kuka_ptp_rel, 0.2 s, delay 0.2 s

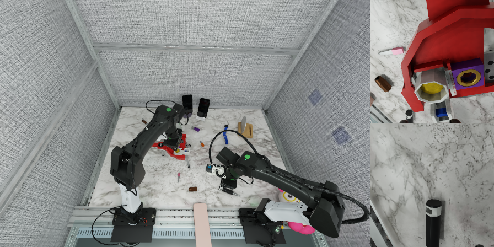R joints 47 74 53 -63 -5 -24, 144 -129 109, 2 14 -99, 95 -32 -3, 48. L joints -28 107 104 -86 11 -100, 291 111 189, -6 -17 -98, 95 -32 -1, 33. Camera -100 82 882, 62 -2 -79, 0 -100 2

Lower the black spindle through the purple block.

R: PTP_REL {A1 0.99, A2 0.12, A3 0.10, A4 -1.42, A5 0.85, A6 1.32}
R: GRIP(48.2)
L: PTP_REL {A1 0.05, A2 0.01, A3 0.02, A4 -0.12, A5 -0.38, A6 -0.29}
L: GRIP(32.0)
